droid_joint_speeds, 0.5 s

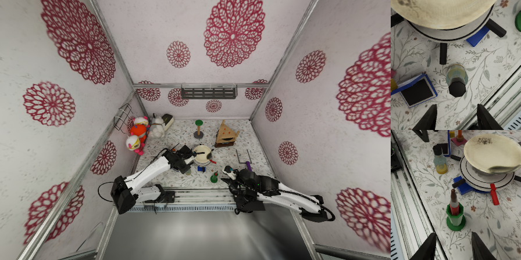R joints 66 21 28 -46 4 6, 90 -127 157, 39 69 -61, 87 -50 -1, 41. L joints -46 70 56 -62 2 6, 163 127 138, 16 -21 -96, -80 -60 0, 48. Camera -129 58 897, 64 0 -77, -1 -100 -1

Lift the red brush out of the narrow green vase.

[0.02, 0.00, 0.02, -0.01, 0.02, 0.01, 0.55, 0.00, 0.00, 0.00, 0.00, 0.00, 0.00, 0.48]
